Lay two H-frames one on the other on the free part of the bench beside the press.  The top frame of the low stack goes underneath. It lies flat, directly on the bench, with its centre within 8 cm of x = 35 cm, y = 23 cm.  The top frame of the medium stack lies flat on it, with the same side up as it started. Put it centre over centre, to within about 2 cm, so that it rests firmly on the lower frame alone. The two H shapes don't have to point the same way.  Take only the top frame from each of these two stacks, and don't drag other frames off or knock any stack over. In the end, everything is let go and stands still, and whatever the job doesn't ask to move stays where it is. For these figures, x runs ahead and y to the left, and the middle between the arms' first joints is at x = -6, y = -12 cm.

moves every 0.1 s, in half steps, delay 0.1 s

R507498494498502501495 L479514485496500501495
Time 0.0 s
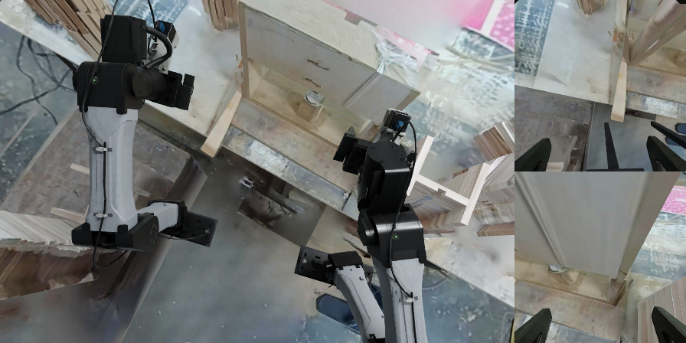C577 R563662306521555581596503473092 L454664336515588545596498472093

R516494489498504501495 L460528470492500502495
R519488486498504501491 L445534456489502503491
R523480485500504500493 L445528450492508502493
R520472484502504501500 L450524450496510501500
R522462483504504501490 L454526451496512501492
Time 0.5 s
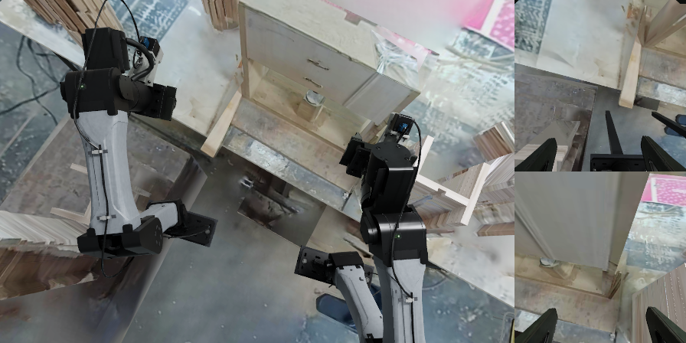C577 R566664304523560576595502470082 L443671329511593536597498477082

R526456482506504500490 L454530451494514502493
R528454481506504500500 L455530453494514502500
R528456481504504501490 L455530453495514504493
R526458482504504501490 L455530453495514504493
R526460482504504499495 L455528453495514504500
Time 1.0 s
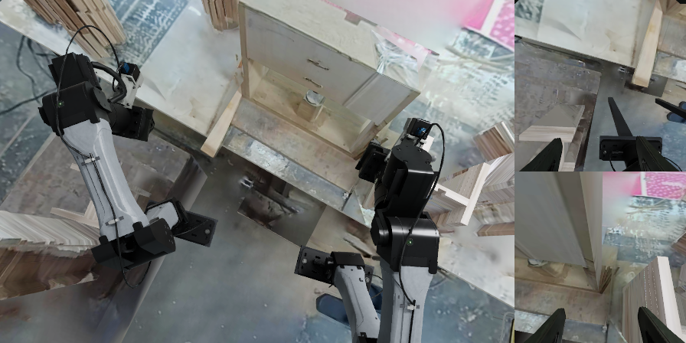C577 R572662300527563573593502464065 L430680319509596527598497478070

R526464484502504499489 L455530453495514504492
R529466485502504499489 L453530454497516503492
R530466487502504499495 L455530453495516504500
R528470488500502500490 L454530451495516504493
R528472490500502500490 L452532452493514504493
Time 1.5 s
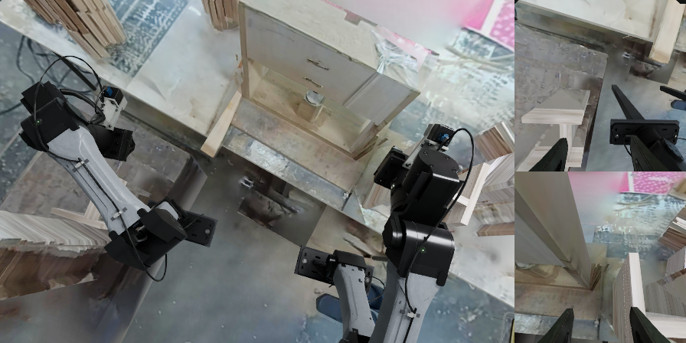C577 R579660295531565569591502458050 L419687308508598520597496478059

R526474490500502500495 L450534450493514504500
R524474491500502500500 L445536450491514505493
R522474491 L441536451490514507493
R521474494502500499500 L441536451490514507500
R517474493502500499500 L440536447490514507494
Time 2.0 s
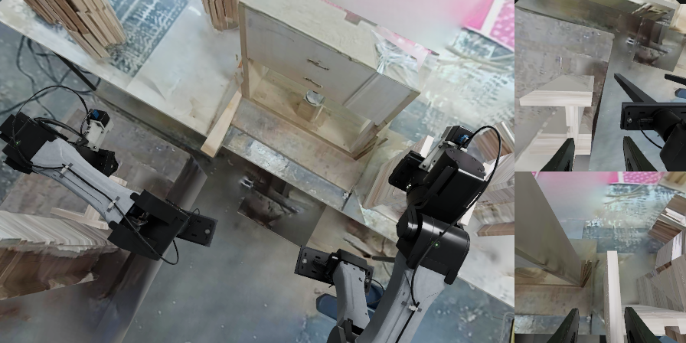C577 R586660292533569564588502453043 L408695297508599513597495477048

R515474495 L440536445489512505494
R515476495503500497500 L442536444489514505500
R508474498 L444534446489514505500
R502474501505498496500 L451532448489512505500
R501476502505498496500 L457528452490512503500
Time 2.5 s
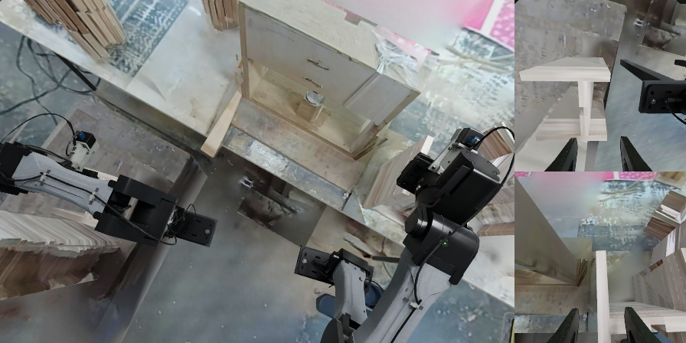C577 R589660291533571562587502451043 L396702286505600506597496476043

R500476500505498496500 L463524461490510503500
R500476500505498496500 L476516474494510502500
R500476500505498496500 L479512479497508503500
R500480500 L482512480497506503500
R500490500 L482512480496506501500
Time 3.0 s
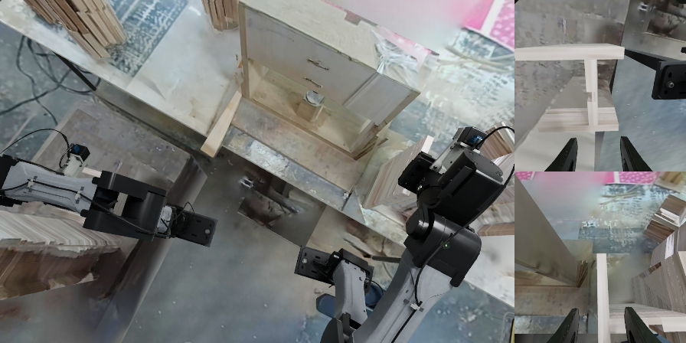C577 R589657291533570564588502452043 L390706280504600502596497473043

R500496500 L484512482
L483510484
L483508486499504502500
L483508486
L483508486499504502500
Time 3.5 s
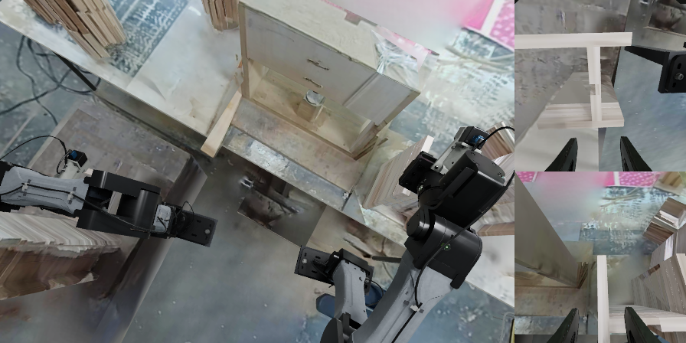C577 R589657291534569564588502452043 L388708276504600500596496472043

L489506491
L494504495
L495502497
L495502497
L495502497
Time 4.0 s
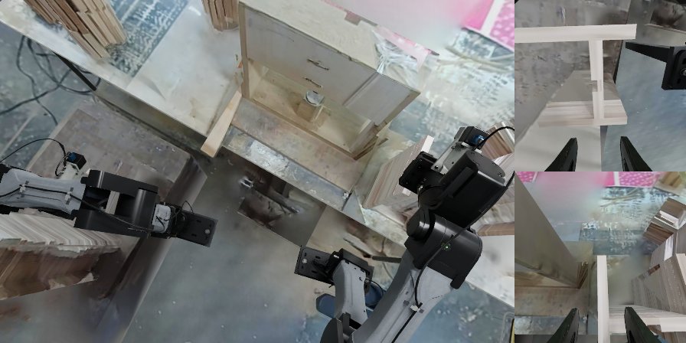C577 R589657291534569564588502452043 L387708275504600499596496471043

L495502497
L498502499
hold
hold
hold
